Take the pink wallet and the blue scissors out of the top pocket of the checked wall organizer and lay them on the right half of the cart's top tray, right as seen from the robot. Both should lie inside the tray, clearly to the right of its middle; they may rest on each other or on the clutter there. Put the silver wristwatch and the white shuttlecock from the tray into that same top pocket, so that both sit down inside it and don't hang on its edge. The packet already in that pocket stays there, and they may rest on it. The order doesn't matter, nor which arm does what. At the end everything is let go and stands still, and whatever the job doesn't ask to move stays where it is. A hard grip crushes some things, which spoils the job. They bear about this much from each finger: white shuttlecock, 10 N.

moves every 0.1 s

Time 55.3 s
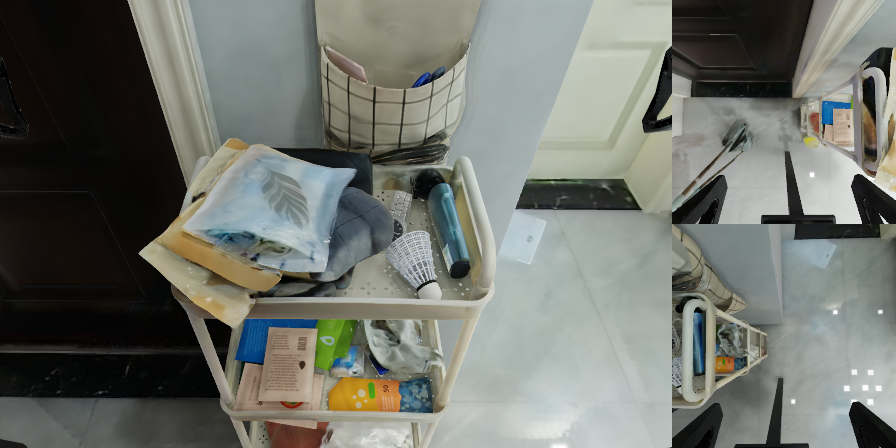C547 R584563340501587549600501497095 L415564344501588547600499501095

R490507498496498499500
R480513496491497498500
R469521494488496498500
R465527491485497498500
R468528489485499498500
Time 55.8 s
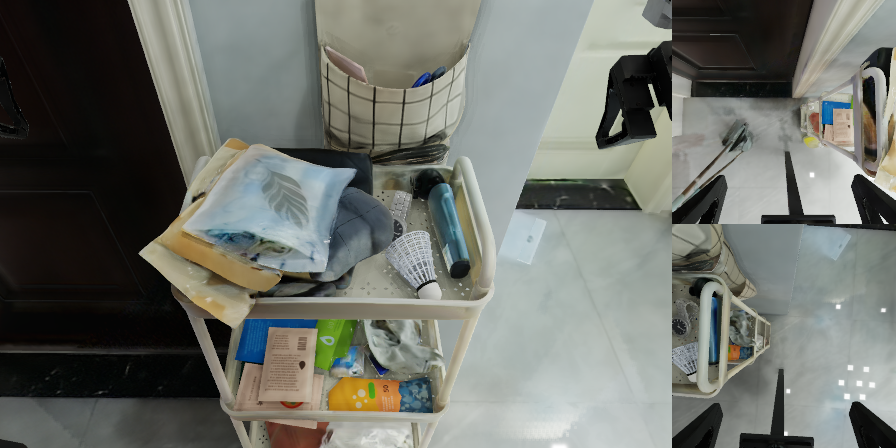C547 R573568340498591541600499506095 L415564344501588547600499501095

R469527489486500497484
R469526489488501497484
R468526488489501497491
R467524488490502497486
R466522489490502497486
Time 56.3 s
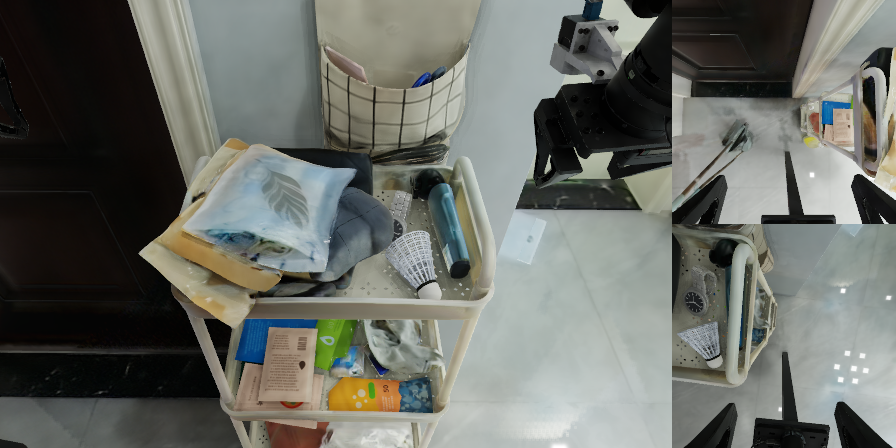C547 R557576337498596530599498512070 L415564344501588547600499501095

R467521489491502497492
R467521489490502496486
R467520488490503496487
R466519489491503496493
R467518489491502496489
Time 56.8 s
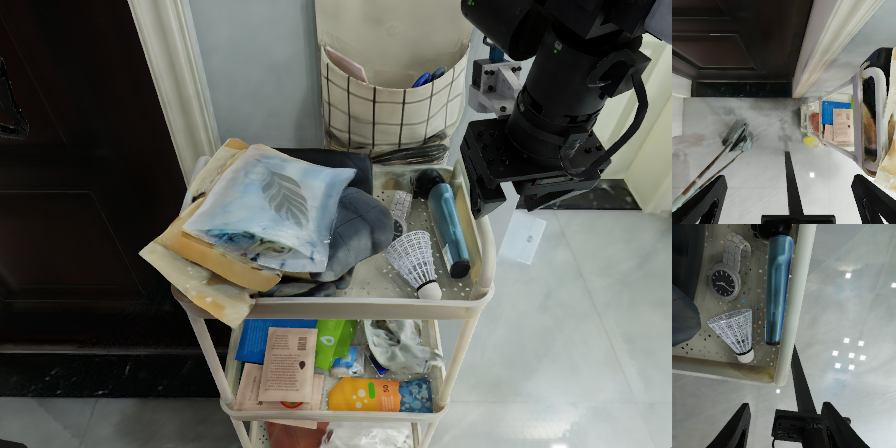C547 R541584334500598518599497515051 L415564344501588547600499501095

R467517489491502496489
R469517491491502497494
R475522493491502497500
R482525494490501498500
R487524495491501498500
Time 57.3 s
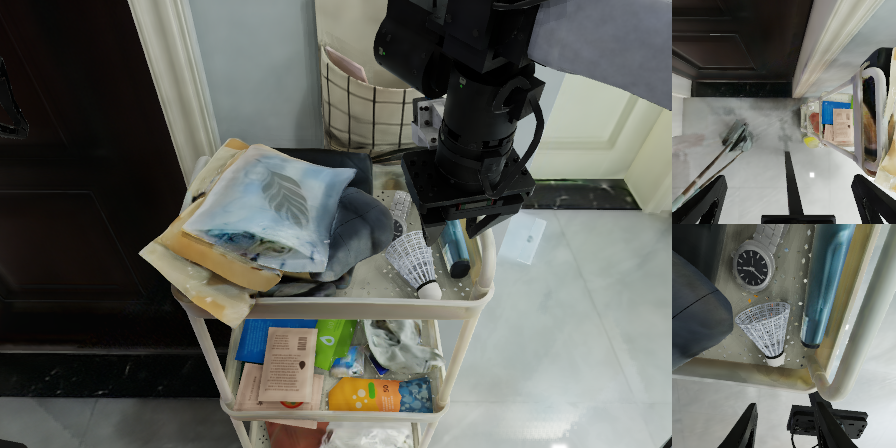C547 R530592332503600508599496516043 L415564344501588547600499501095

R493524495492500498500
R498523495493500498500
R501520495494500498500
R502517496495500499500
R502515496496499499500
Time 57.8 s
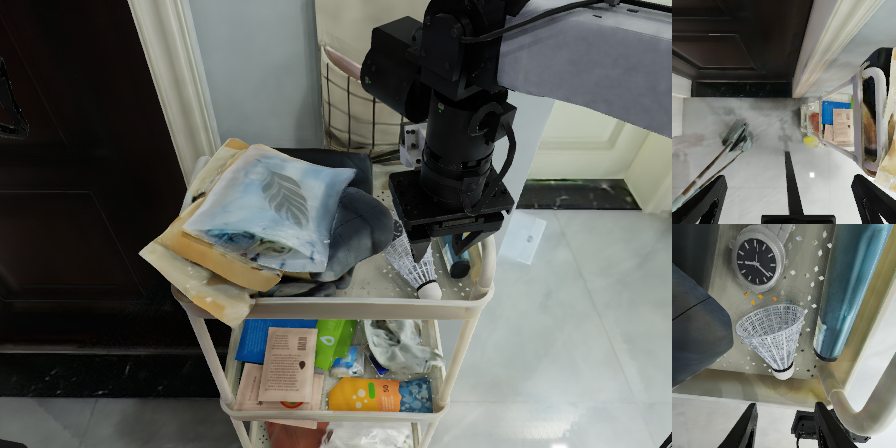C547 R528598332503600504599497516043 L415564344501588547600499501095

R502514496496499499500
R503513497496499498500
R503513497495499498500
R504512497495499498500
R505510496495499498500
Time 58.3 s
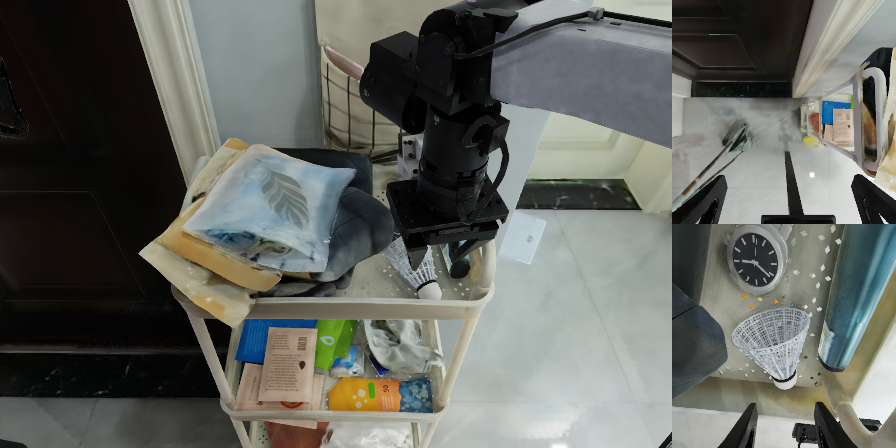C547 R528602332503600502599497516043 L415564344501588547600499501095

R504507495496499498500
R504506495496499498500
R504506495496499498500
R504505494496499498500
R504505495497499498500
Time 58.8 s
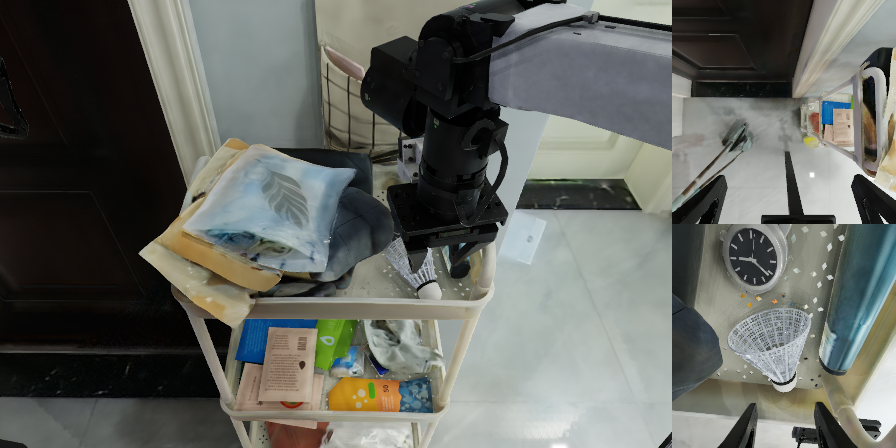C547 R528603332503600501599497517043 L415564344501588547600499501095

R504503496498499498500
R503501497
R502500498
R501500498
R501500499
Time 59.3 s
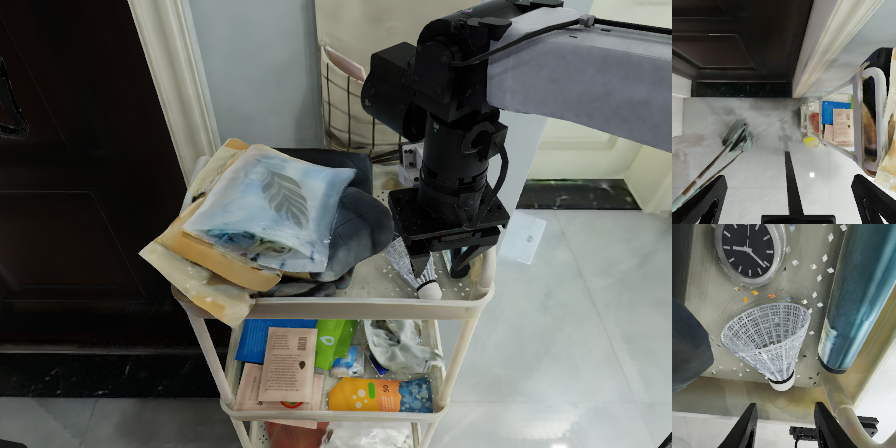C547 R529603331504600499598496518043 L415564344501588547600499501095

hold
hold
R499508499
R498515498499500499500
R498518499
R496516503
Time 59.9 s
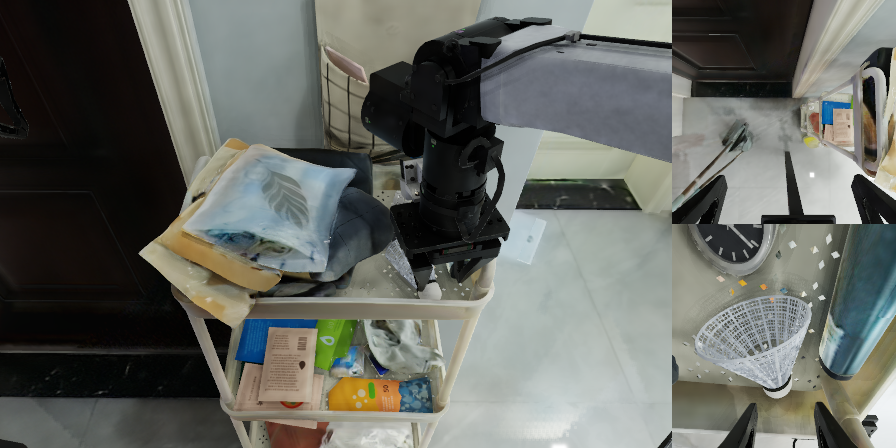C547 R530608329506600496598495518043 L415564344501588547600499501095

R495514505502501502500
R494512505503501502500
R494510505503501502500
R495508505503500502500
R495508505503500502500
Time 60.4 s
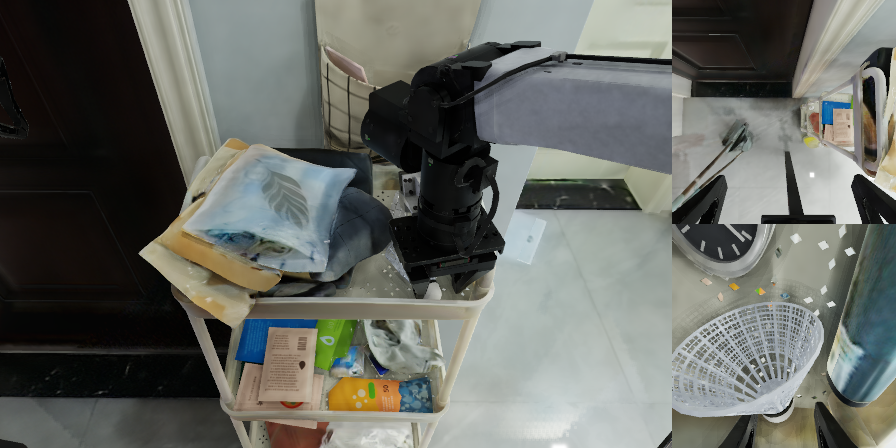C547 R530612329506600496598495518043 L415564344501588547600499501095

R495508504502500502500
R495508504
R495505504502501502500
R495503504
R495501504502501502486
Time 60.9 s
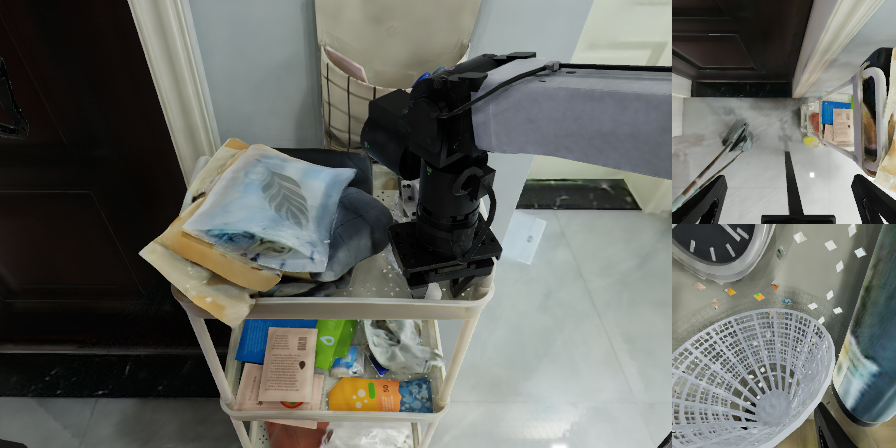C547 R530614330506600497598495518040 L415564344501588547600499501095

R495500503502500502486
R496500503502500501493
R496500502
R497500501
R498500501
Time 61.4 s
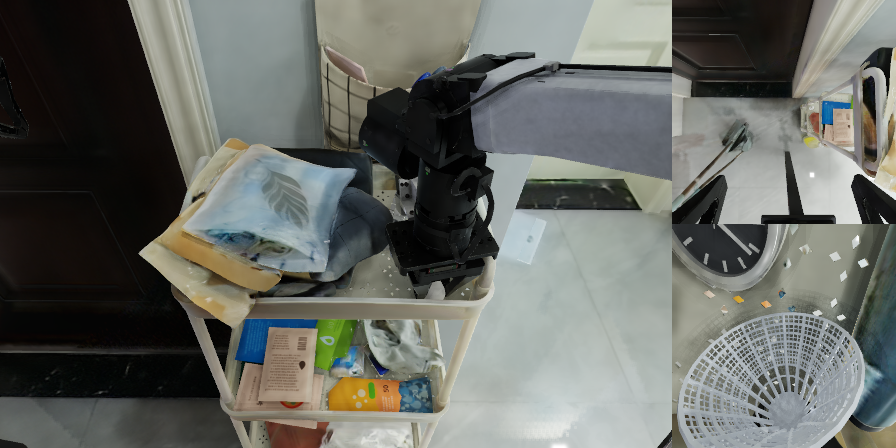C547 R529614330505600498598496518030 L415564344501588547600499501095

R499500500500501500495
R500500500500501500495
hold
hold
hold
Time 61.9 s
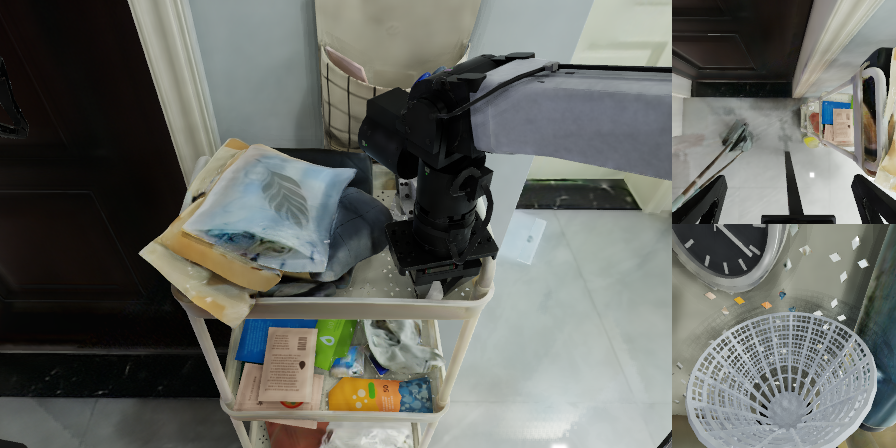C547 R529614330505600498598496517026 L415564344501588547600499501095

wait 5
R500500500500500500506
R500500500500500500506
R500500500500500500505
hold
hold
hold
R500500500500500500496
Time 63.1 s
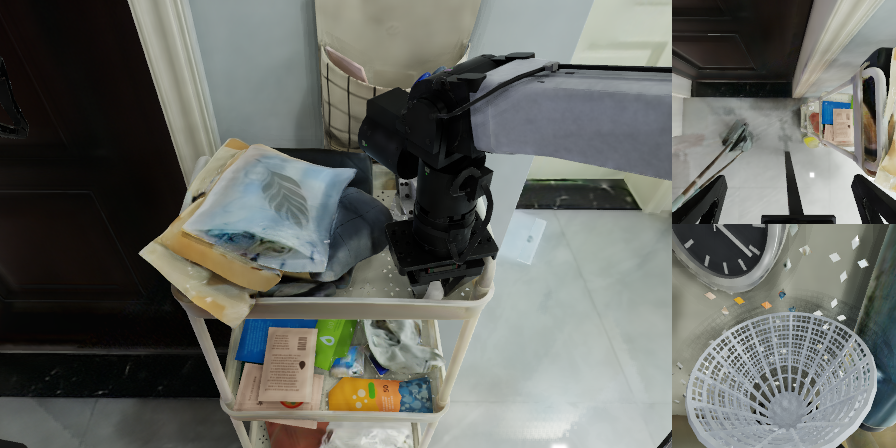C547 R529614330505600498598496517031 L415564344501588547600499501095

hold
hold
hold
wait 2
R500500500500500500495
R500500500500500500495
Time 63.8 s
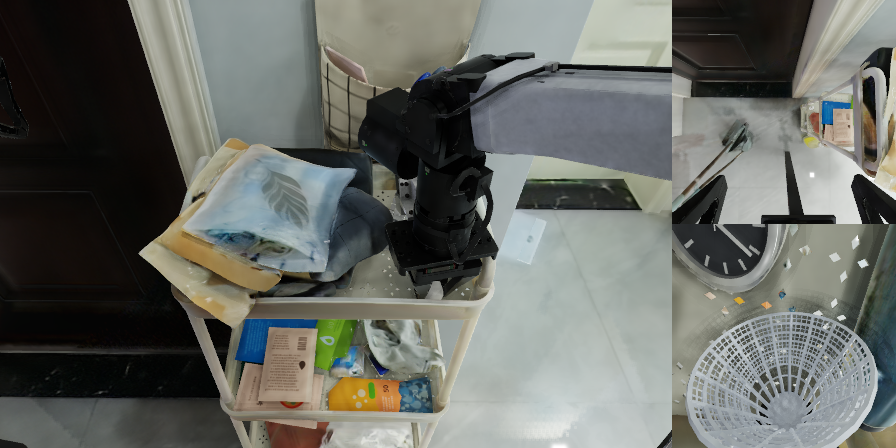C547 R529614330505600498598496517026 L415564344501588547600499501095

hold
hold
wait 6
R500500500500500500506
R500500500500500500506
hold
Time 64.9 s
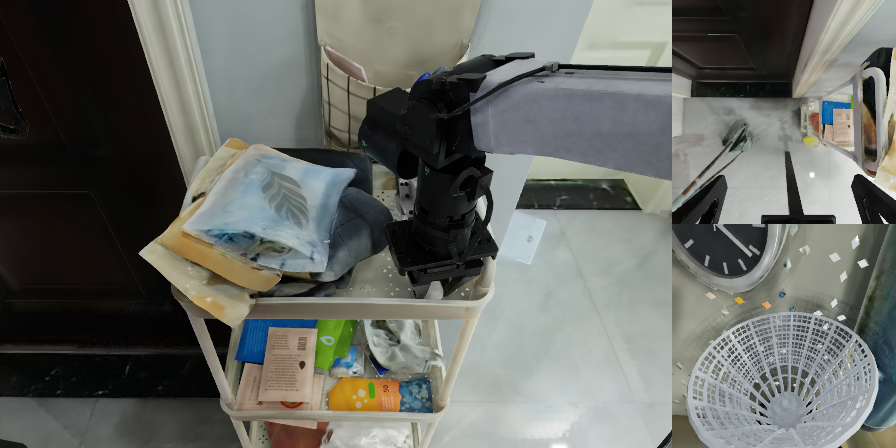C547 R529614330505600498598496517029 L415564344501588547600499501095

hold
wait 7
R500500500500500500492
R500500500500500500492
R500500500500500500495
hold
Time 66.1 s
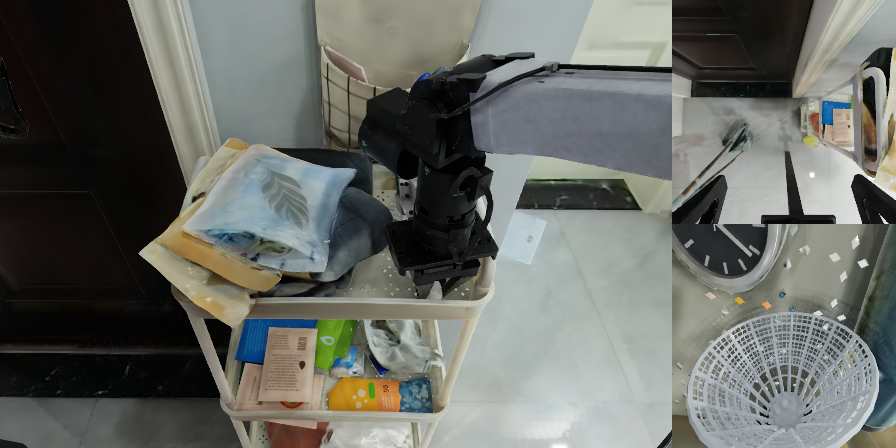C547 R529614330505600498598496517023 L415564344501588547600499501095

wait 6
R500500500500500500507
R500500500500500500507
hold
hold
hold
hold
R500500500500500500496
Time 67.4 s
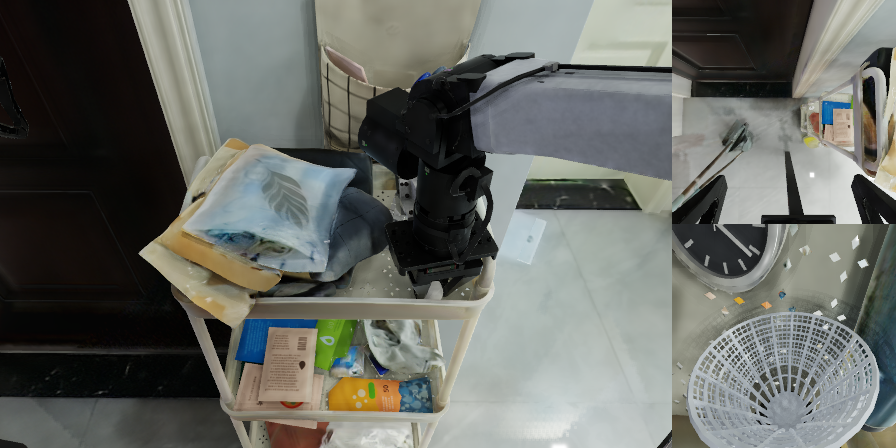C547 R529614330505600498598496517028 L415564344501588547600499501095

hold
hold
hold
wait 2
R500500500500500500495
R500500500500500500495
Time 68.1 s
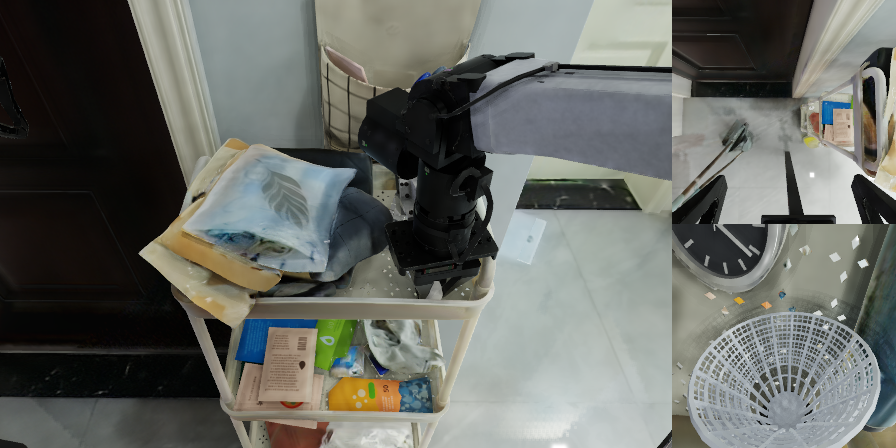C547 R529614330505600498598496517023 L415564344501588547600499501095

hold
hold
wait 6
R500500500500500500506
R500500500500500500506
R500500500500500500505
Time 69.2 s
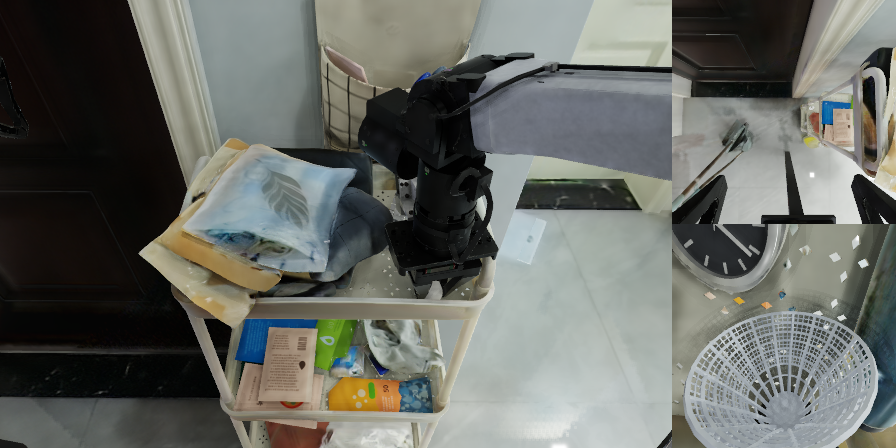C547 R529614330505600498598496517027 L415564344501588547600499501095

hold
hold
hold
R500500500500500500496
hold
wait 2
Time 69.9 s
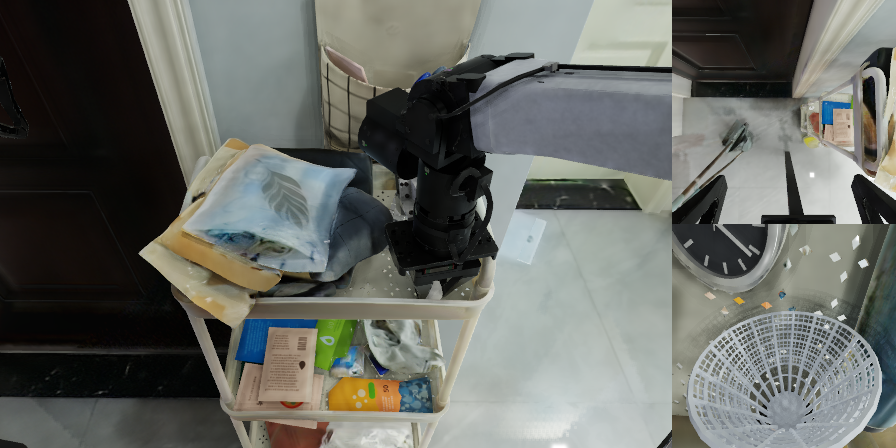C547 R529614330505600498598496517024 L415564344501588547600499501095

hold
hold
R500500500500500500494
R500500500500500500494
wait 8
R504490499502500500500
R508481497504501500500
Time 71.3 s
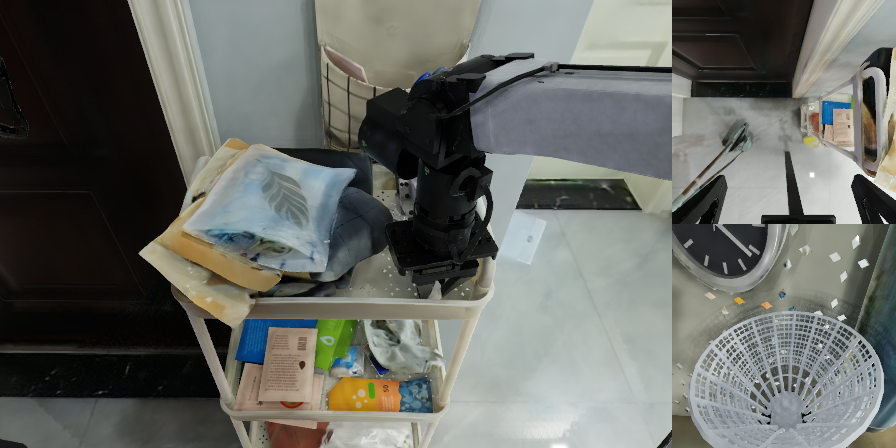C547 R529614330505600498598496517020 L415564344501588547600499501095

R510473498508501501500
R511466498511501501500
R506456503515499501500
R501451507517498501500
R492441517520495502500
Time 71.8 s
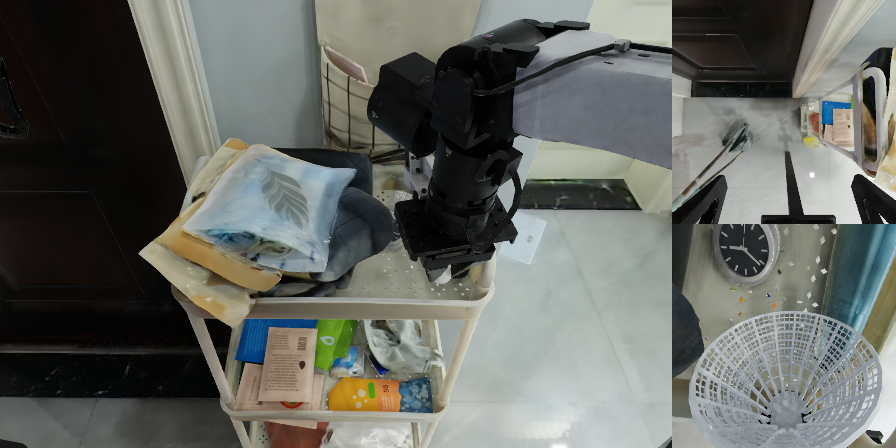C547 R529603331502599512598496518020 L415564344501588547600499501095

R488433525523492504500
R489431533525490504500
R493433536525488503500
R495437540525487503500
R495440543525486503500
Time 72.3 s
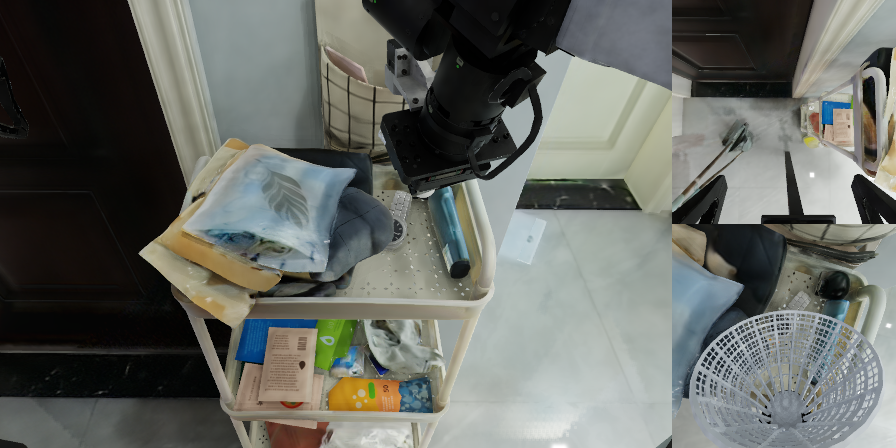C547 R523580343492592537596496529020 L415564344501588547600499501095

R495445548526485503500
R494448553526485503500
R494456555524487502500
R493462555522488503500
R493467551520489503500
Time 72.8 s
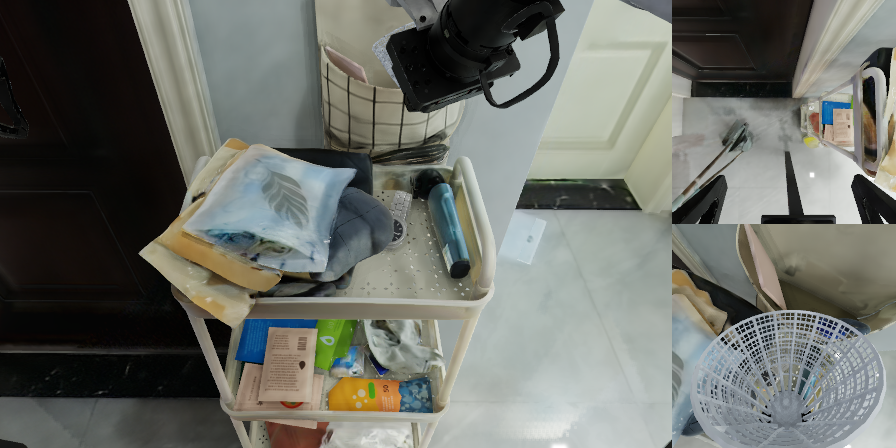C547 R523567360483581556591491541020 L415564344501588547600499501095

R494473537516491503500
R493475533515492504500
R494476531513493504500
R495478532512494504500
R496479531511495504500
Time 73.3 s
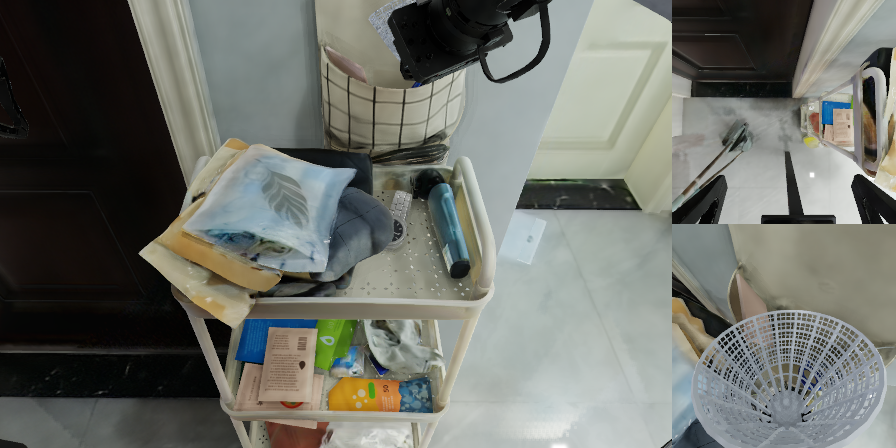C547 R522565371479575562588487546020 L415564344501588547600499501095

R496481525510496504500
R496480520510496504500
R496481518509497504500
R497483517509497504500
R497486518508498503500
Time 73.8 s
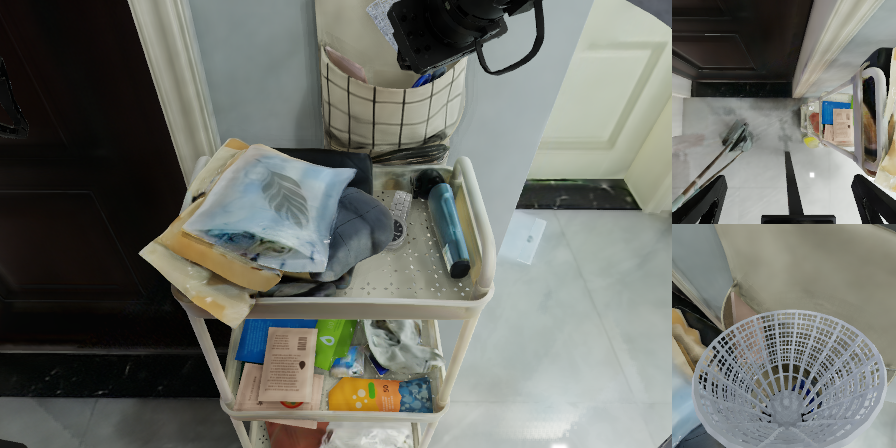C547 R522565375476573564587487547020 L415564344501588547600499501095

R498487518508498503500
R498489517507498503500
R498488514507498503500
R498486511507499503500
R498486509506499502500
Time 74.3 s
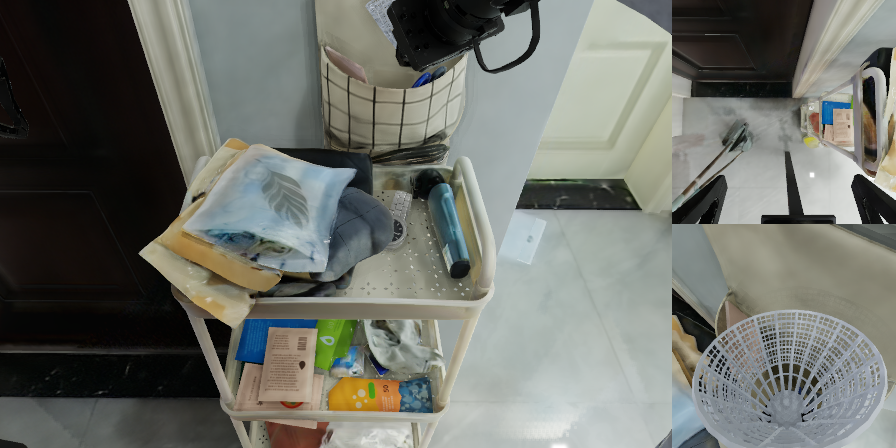C547 R522565378475572565587487548020 L415564344501588547600499501095

R498487509506499502500
R499488508506499502500
R499488508505499502500
R499490506504499502500
R500492503503500501500
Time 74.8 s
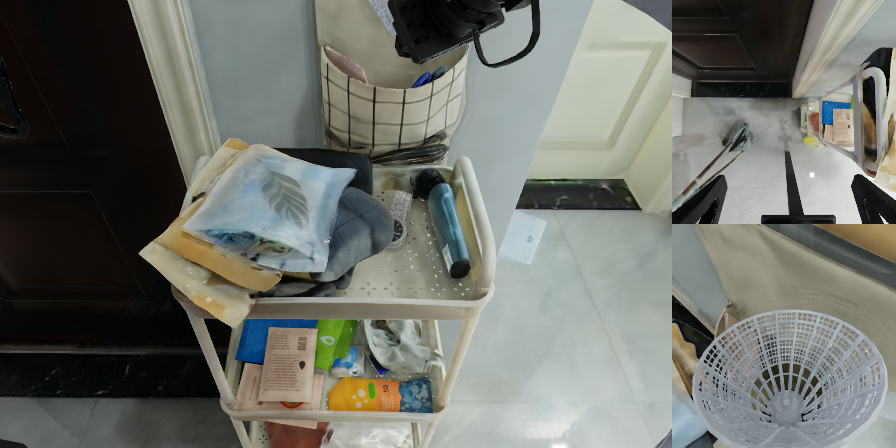C547 R522563380473569568587486548020 L415564344501588547600499501095

R499496501
hold
hold
hold
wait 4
R501506503501499501500
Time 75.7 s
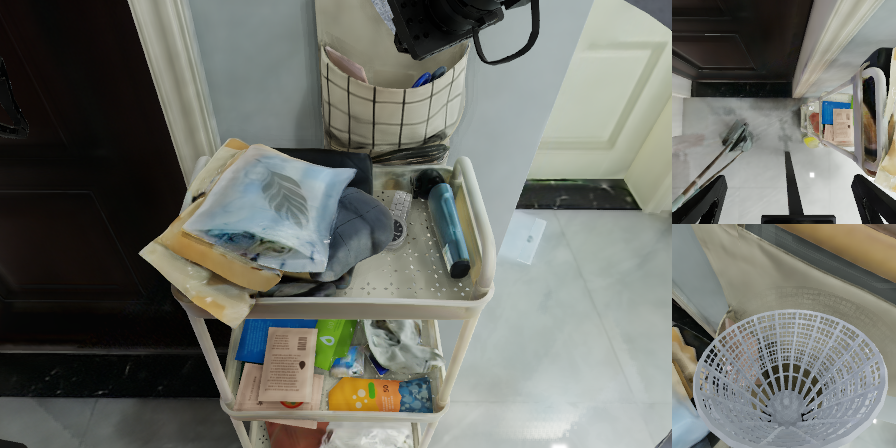C547 R521562380473568568587486548020 L415564344501588547600499501095

R501512506503499501500
R501514506503499501500
R501509506503499502500
R500500506505499503500
R500498505505499503500
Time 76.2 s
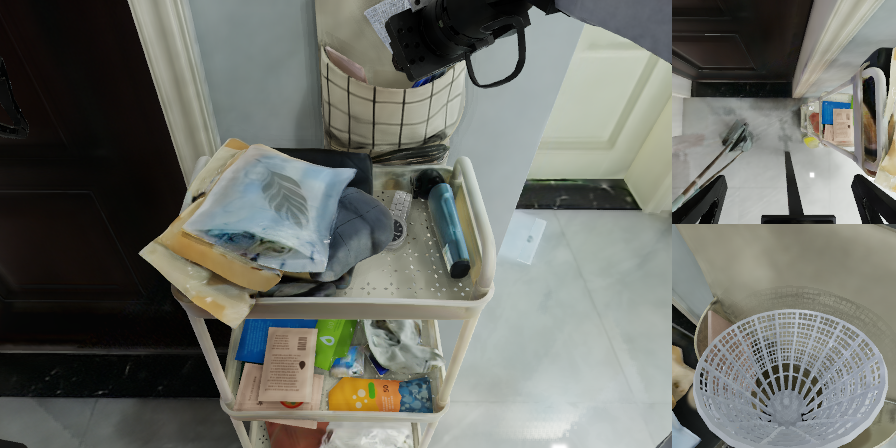C547 R522569383473567569587486548020 L415564344501588547600499501095

R500500504504499502500
R500498502503499501500
R500498502502499501500
R500501502
R500503501
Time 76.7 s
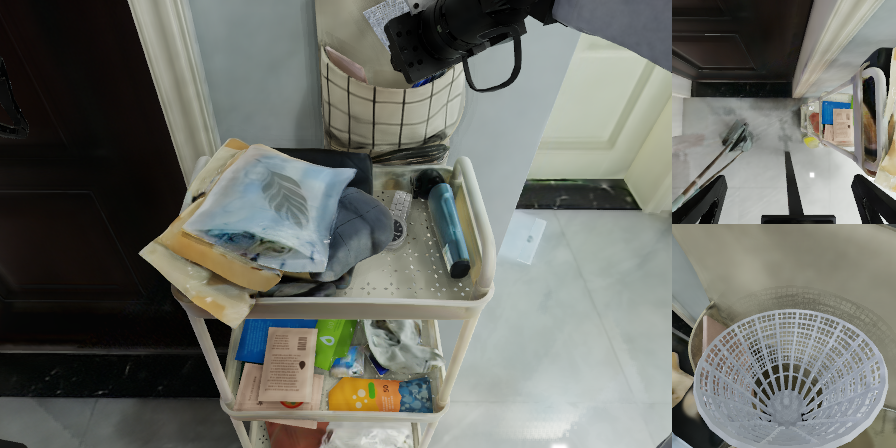C547 R521570384472565570587485548020 L415564344501588547600499501095

R500504500
R501503500
R501502499500499501540
R501501499500499501540
R500502499500499500523
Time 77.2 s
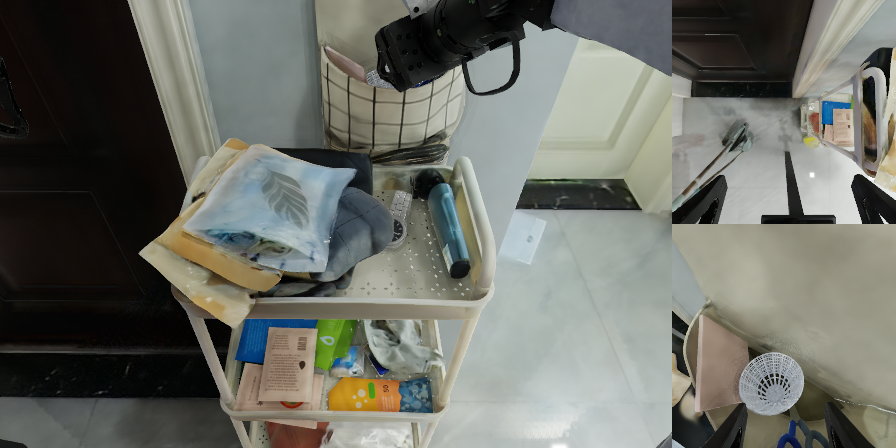C547 R521571385472565570587486548059 L415564344501588547600499501095

hold
R500498499
R500498498
R500498498
R501498499
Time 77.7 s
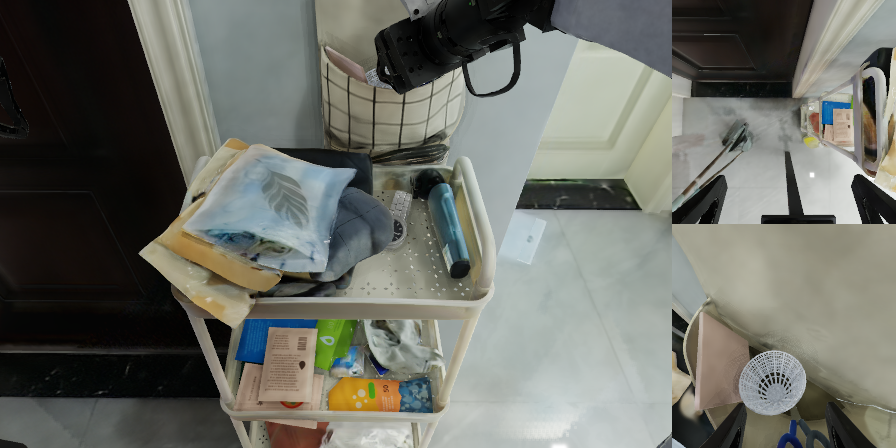C547 R521571385472566570586485549059 L415564344501588547600499501095

R500498499
hold
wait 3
R500493497
R500486495500499500500
R497481491500498498500
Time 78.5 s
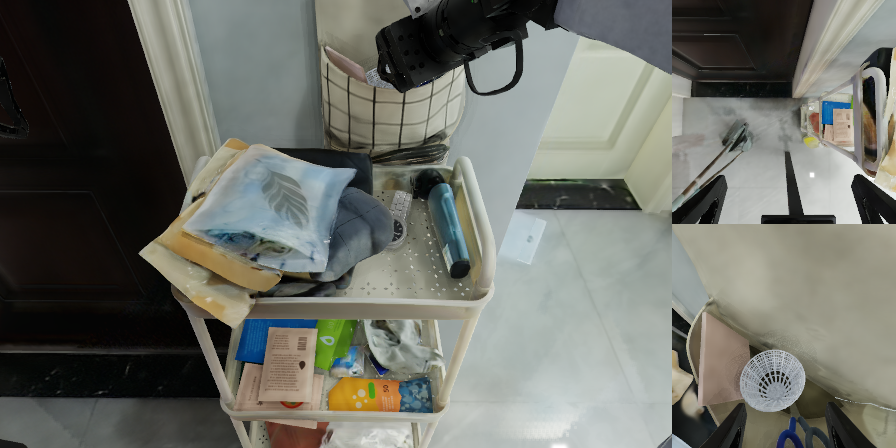C547 R522570384472565570586485549059 L415564344501588547600499501095

R495477488501496497500
R489481484501494495500
R484489480499493493500
R483494481499493492500
R487498485499494492464
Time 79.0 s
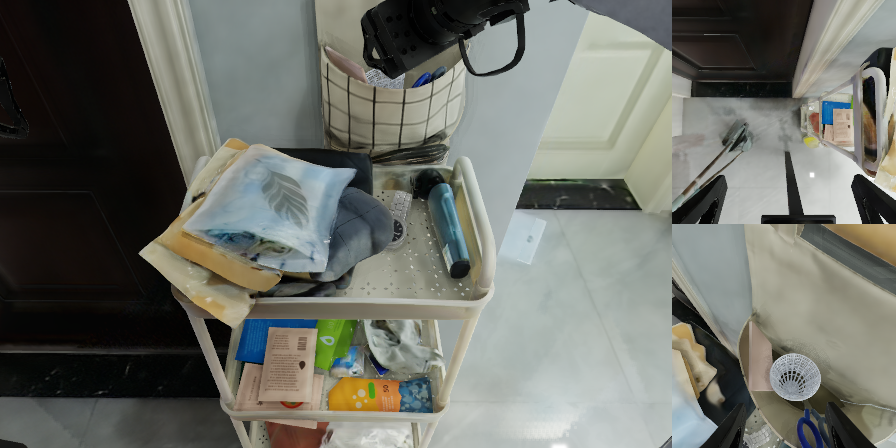C547 R516563379468565569581481556052 L415564344501588547600499501095

R491502489499495492464
R494504492499496492480
R494503493500496493500
R493503494500496493500
R493504495500496493500
